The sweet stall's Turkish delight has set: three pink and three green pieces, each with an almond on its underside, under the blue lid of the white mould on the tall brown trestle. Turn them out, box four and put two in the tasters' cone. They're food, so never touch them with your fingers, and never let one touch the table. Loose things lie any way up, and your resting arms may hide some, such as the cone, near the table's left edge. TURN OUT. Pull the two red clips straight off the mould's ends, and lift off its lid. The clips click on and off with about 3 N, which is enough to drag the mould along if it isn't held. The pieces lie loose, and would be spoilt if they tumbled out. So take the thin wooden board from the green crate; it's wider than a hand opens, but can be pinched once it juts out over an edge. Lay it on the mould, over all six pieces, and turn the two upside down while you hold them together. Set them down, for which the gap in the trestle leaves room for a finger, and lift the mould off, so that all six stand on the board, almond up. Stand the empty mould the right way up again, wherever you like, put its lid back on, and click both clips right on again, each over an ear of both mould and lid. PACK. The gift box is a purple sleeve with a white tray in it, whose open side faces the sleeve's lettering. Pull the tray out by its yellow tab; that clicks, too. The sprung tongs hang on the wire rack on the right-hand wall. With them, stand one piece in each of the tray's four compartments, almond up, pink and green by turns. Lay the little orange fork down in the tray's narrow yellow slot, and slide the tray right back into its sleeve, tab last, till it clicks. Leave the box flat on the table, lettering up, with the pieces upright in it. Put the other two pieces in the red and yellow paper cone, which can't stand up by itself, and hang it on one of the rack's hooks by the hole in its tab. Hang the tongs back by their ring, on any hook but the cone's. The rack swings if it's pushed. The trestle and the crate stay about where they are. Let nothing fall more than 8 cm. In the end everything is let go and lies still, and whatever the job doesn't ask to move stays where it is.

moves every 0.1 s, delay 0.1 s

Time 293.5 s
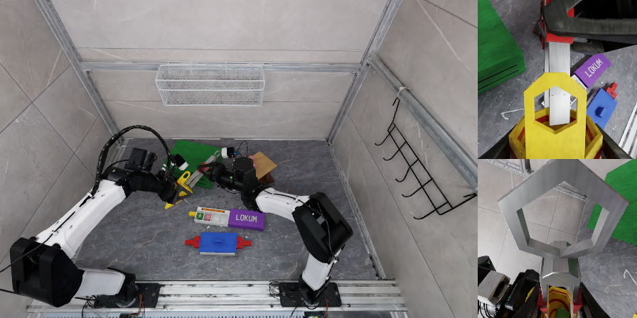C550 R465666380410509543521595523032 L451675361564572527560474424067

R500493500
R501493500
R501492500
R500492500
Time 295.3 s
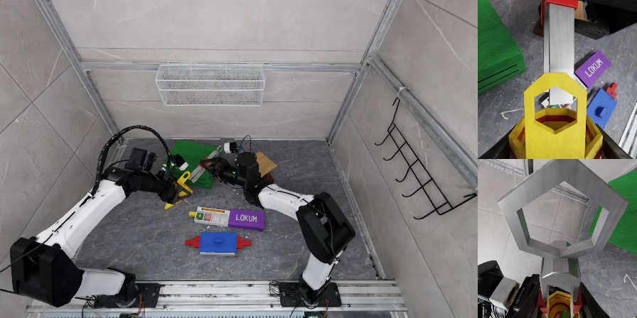C550 R469661385411508545521595524032 L451675361564572527560474424067

R525497517505499492500
R523502512507498488500
R524507508511499484500
R525509507513499482500
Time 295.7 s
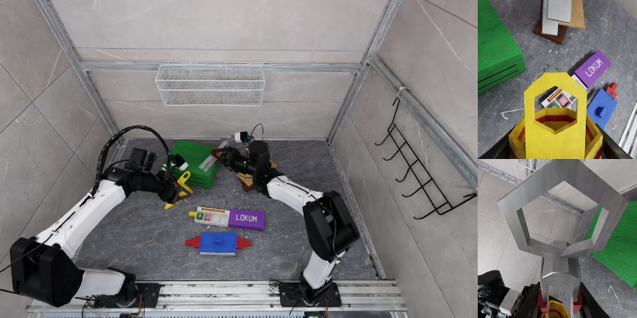C550 R478658393412511547527591530032 L451675361564572527560474424067

R526510507515500480500 L499500501505500495500
R527510508516500479500 L499499502511500489500
R527510508517501478500 L500497503517500484500
R528511508517501478500 L502489509522500481500
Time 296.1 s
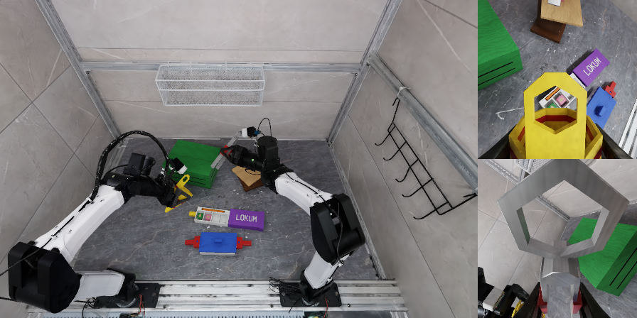C550 R487658396416518551543579543032 L450678359567569528559473424067

R528511508517501478500 L505483513526501479500
R529511510517502478500 L506479515527501478500
R529510511517502478500 L506477515528501478500
R529509512517503478500 L505475515528501477500
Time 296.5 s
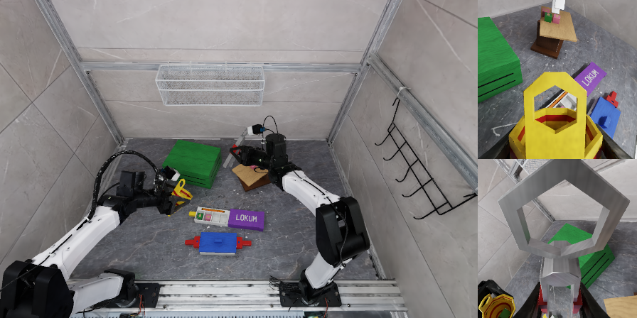C550 R496659399421525556558560555032 L450681358577550538555476420067

R530509512517503478500 L504472514529501477500
R530508512517503479500 L503470513530501477500
R531508512517503479500 L503469512525501483500
R530509512516503479500 L502470511519500489500
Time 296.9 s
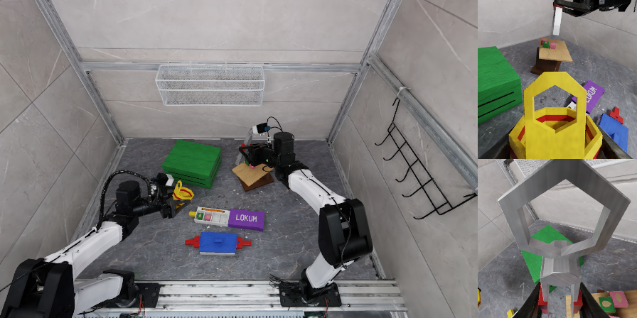C550 R505659402428529562569536563032 L451681359585526546551480416067

R521509508511503484500 L501470510514500494500
R518513506509503486500 L500478508510499497500
R515516504507502488500 L499486506506499498500
R515517504506502489500 L498489506505498498500
